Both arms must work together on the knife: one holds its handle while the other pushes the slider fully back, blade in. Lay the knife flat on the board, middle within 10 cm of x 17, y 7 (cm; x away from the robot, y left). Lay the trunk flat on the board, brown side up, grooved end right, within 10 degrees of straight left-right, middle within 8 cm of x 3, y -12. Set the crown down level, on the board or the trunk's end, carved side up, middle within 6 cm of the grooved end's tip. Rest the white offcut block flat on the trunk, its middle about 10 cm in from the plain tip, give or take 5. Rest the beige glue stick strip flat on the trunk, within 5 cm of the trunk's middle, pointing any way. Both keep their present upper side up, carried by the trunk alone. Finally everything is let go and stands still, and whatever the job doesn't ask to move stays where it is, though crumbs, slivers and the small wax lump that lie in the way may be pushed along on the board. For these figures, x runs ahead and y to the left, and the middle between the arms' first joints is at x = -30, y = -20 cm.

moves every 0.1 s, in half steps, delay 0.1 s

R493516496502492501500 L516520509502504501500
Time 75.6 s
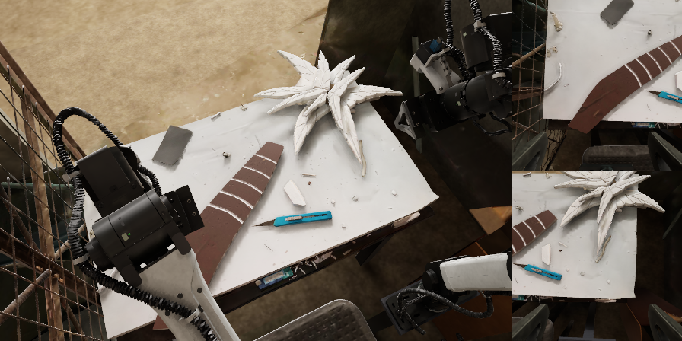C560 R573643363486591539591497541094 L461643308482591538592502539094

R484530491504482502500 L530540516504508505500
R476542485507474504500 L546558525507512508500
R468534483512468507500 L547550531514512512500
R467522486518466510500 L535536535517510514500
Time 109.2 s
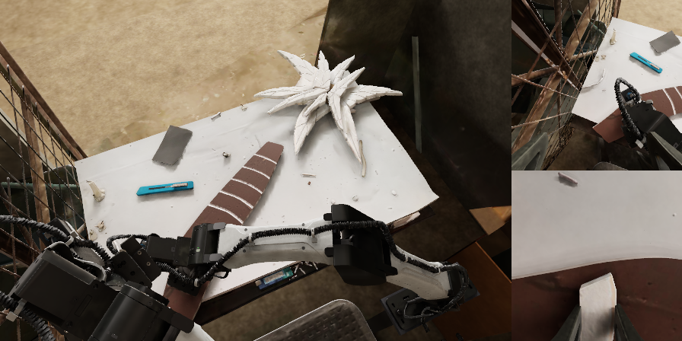C560 R456712302478597514533494594030 L444642287456579542573504568094

R500506488
R499502497
hold
hold
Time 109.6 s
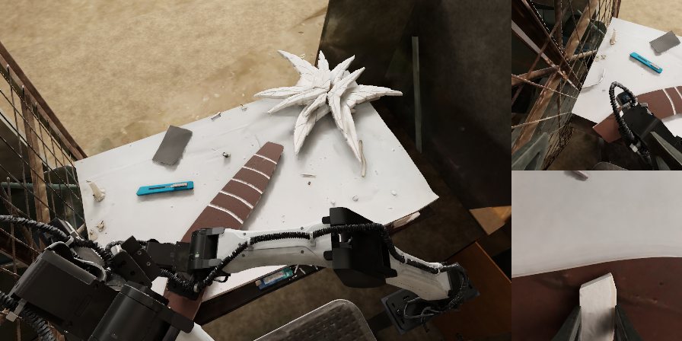C560 R456713300478597513532494595030 L444642287456579542573504568094

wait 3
R501500503500500500521
R501500503500500500521
R501500503500500500519
hold
hold
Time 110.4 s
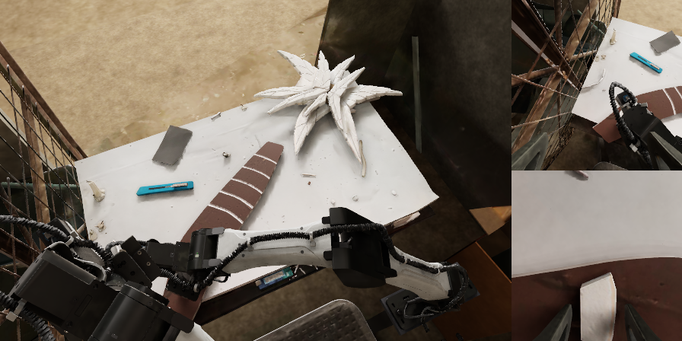C560 R456713300478597513532494595051 L444642287456579542573504568094

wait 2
R500460500500500509500
R498420499502500517500
R496376500502500526500
R493332501502500533500
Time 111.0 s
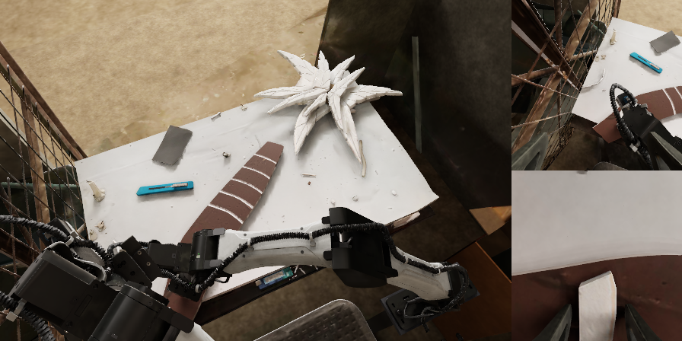C560 R457713300478597513532494595051 L444642287456579542573504568094

R487344502502500533500
R512378516503508527500
R537420527503516515500
R560446540503524511500
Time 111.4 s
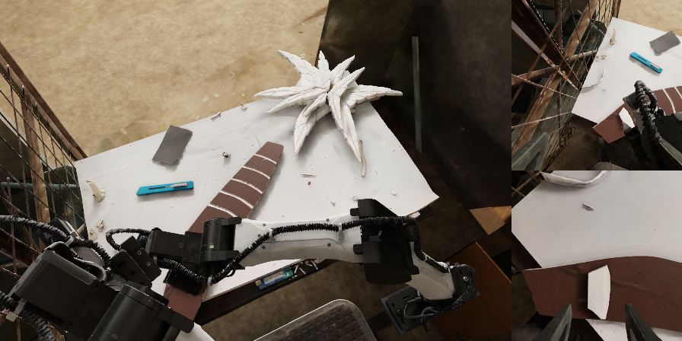C560 R459699300469594514532497595051 L444642287456579542573504568094

R565442552502532513500
R554432559505534516500
R548426566507538520500
R551430565509540521500
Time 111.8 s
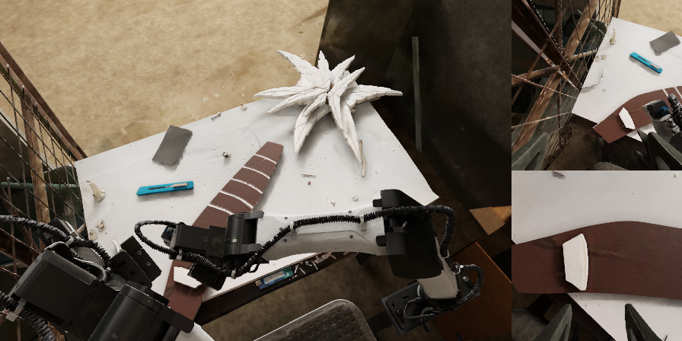C560 R470699306473595516542497591051 L444642287456579542573504568094

R564440565508542518500
R567442569508542518500
R566440571510542519500
R566442571511542517500
